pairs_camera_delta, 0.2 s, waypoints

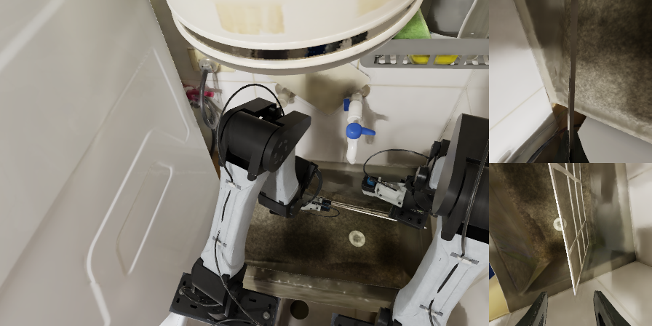R 365 107 816, 1 28 96, 42 -87 25, 46. L 107 81 946, 4 -2 100, -21 98 3, 3. Camera 969, -14 -56 -82

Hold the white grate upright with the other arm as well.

R: position x=+1 y=-2 z=+19 rotation rx=-2.5 ry=-2.6 rz=-5.7 grip=+1 | L: position x=-2 y=-6 z=-5 rotation rx=+0.2 ry=+0.1 rz=-1.2 grip=-3
